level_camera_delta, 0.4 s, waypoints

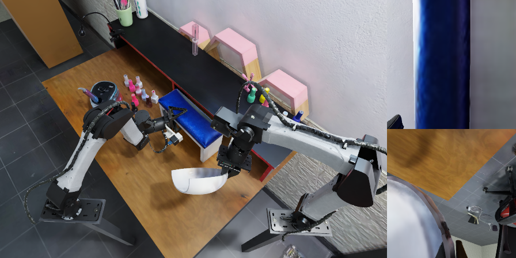R 105 685 263, -26 92 -31, 94 16 -31, 10. L -28 811 579, 95 -8 29, 7 100 5, 92. Camera 965, 1 84 54, 100 -1 0

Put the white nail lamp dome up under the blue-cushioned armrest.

R487549551497515492490 L440522476482496517501
